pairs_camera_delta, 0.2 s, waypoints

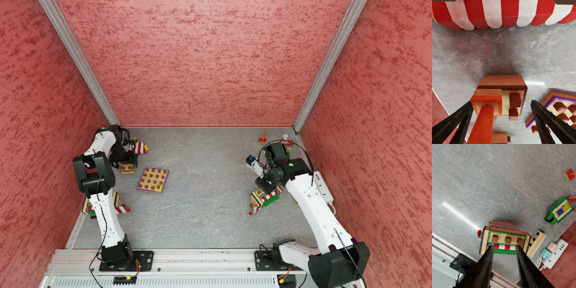R 191 157 780, -11 34 93, 71 -63 32, 37. L -467 117 1003, -2 66 75, 100 -5 7, 92. Camera 893, 1 -63 -77

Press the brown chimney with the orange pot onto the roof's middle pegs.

R: position x=+0 y=+0 z=+0 rotation rx=+0.0 ry=+0.4 rz=+0.2 grip=+1 | L: position x=-1 y=+1 z=+7 rotation rx=+2.3 ry=+0.1 rz=-0.3 grip=+1
